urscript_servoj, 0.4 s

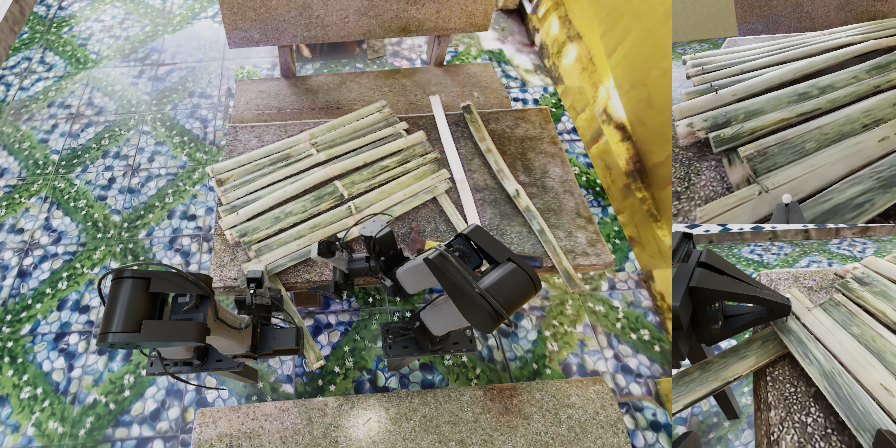R joints 31 83 8 40 -45 -26, 162 -13 55, 12 91 -39, 99 -13 -1, 92. L joints -91 95 13 -2 -79 -81, 168 107 46, 98 -5 -18, -6 -100 -5, 1. Camera -135 -45 856, 46 -3 -89, -7 -100 0
servoj([0.5445, 1.4437, 0.1441, 0.6994, -0.7938, -0.4602]) # right
rq_move(0) # right
servoj([-1.5958, 1.6662, 0.2329, -0.0299, -1.3800, -1.4173]) # left
rq_move(252) # left

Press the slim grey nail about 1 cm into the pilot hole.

servoj([-1.5928, 1.6679, 0.2221, -0.0045, -1.3706, -1.4081]) # left
rq_move(178) # left
